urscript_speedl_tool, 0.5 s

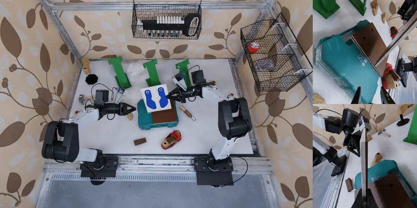R 46 761 446, -97 21 -8, 4 50 86, 6. L -150 820 403, 87 45 20, 48 -72 -50, 27. Camera 947, -2 88 47, 100 2 0

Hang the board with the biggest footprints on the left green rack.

speedl(in_tool([0.032, -0.001, 0.038, 0.02, 0.02, -0.54]), a=5) # right
rq_move(255) # right
speedl(in_tool([0.019, -0.006, -0.025, -0.22, 0.34, 0.57]), a=5) # left
rq_move(185) # left
